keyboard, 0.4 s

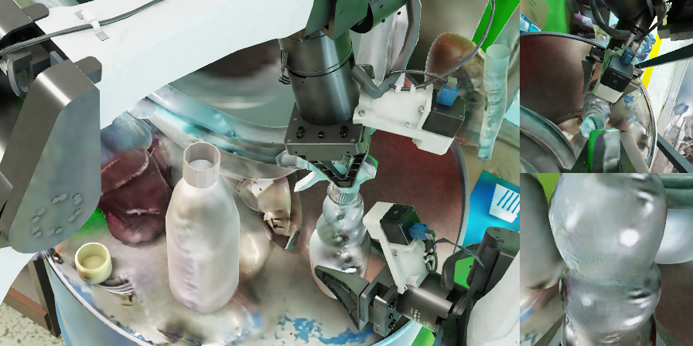R 163 736 422, -76 26 60, 62 -1 79, 67. L 138 581 425, 33 93 -14, -23 -6 -97, 20. Camera 784, 8 81 58, 100 -10 0

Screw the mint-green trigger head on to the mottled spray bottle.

R> x40 L> a1 r2 s1 z22
